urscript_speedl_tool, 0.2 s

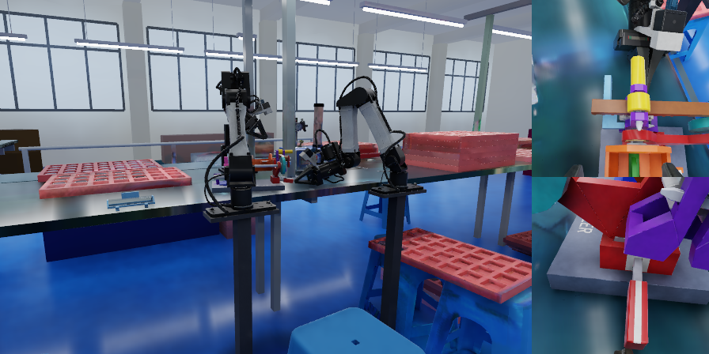R 128 263 1331, -94 30 -18, -22 -9 97, 0. L -9 85 1365, 74 67 6, 18 -11 -98, 44. Camera 288, 0 18 98, 100 0 0

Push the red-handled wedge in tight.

speedl(in_tool([0.019, 0.002, 0.015, 0.01, 0.01, -0.01]), a=5) # right
rq_move(255) # right
speedl(in_tool([-0.003, -0.001, -0.001, 0.00, 0.00, 0.00]), a=5) # left
rq_move(133) # left
